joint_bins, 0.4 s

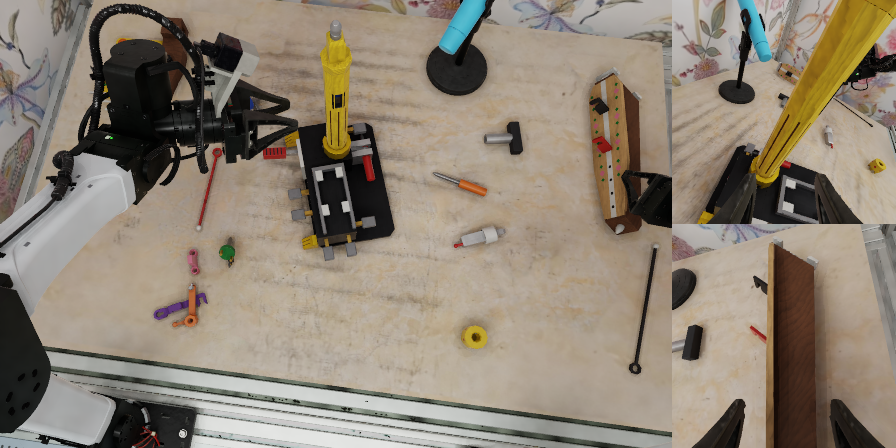R joints -28 114 71 -8 -33 -11, 472 -449 72, 73 23 -65, 5 -96 -29, 60. L joints -5 106 70 6 61 4, 447 112 198, 34 -91 -25, -83 -41 37, 42. Camera 159 1 764, 25 4 -97, 13 -99 -1

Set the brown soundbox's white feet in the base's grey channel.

128 128 129 127 128 128 171 128 128 128 128 128 128 115
